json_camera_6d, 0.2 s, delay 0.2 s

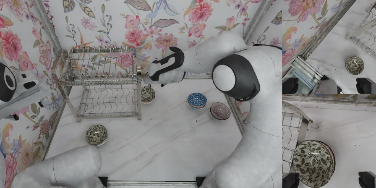R 96 -54 1004, -27 59 76, 93 -4 36, 78. L -415 61 591, 0 64 77, 77 -49 41, 78. Camera 880, 0 -64 -77
{"right": {"position": [0.096, -0.054, 1.004], "rotation": [-0.246, -0.809, 0.534, 0.931, -0.044, 0.363], "gripper": 0.078}, "left": {"position": [-0.415, 0.061, 0.591], "rotation": [-0.640, -0.592, 0.490, 0.768, -0.494, 0.406], "gripper": 0.078}}

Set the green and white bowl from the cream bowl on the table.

{"right": {"position": [0.087, -0.018, 1.047], "rotation": [-0.246, -0.809, 0.533, 0.931, -0.044, 0.363], "gripper": 0.078}, "left": {"position": [-0.415, 0.061, 0.591], "rotation": [-0.639, -0.593, 0.490, 0.769, -0.493, 0.407], "gripper": 0.078}}
